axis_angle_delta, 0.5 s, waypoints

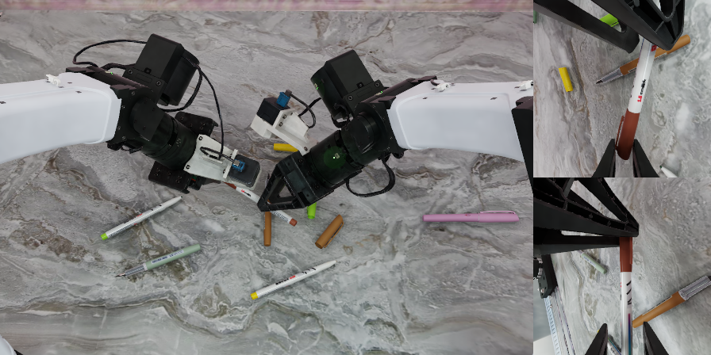R 276 5 69, -14 72 -68, 64 -46 -62, 30. L 324 86 63, 18 -43 -88, -86 36 -36, 14. Camera -111 0 724, 54 2 -84, 2 -100 -1

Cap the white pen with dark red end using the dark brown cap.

right position: 0.5 -2.8 2.0; rotation: -0.36 -0.25 0.90 7.1; gripper: 3.0
left position: 1.4 3.0 2.4; rotation: 0.16 0.50 0.85 4.9; gripper: 0.0
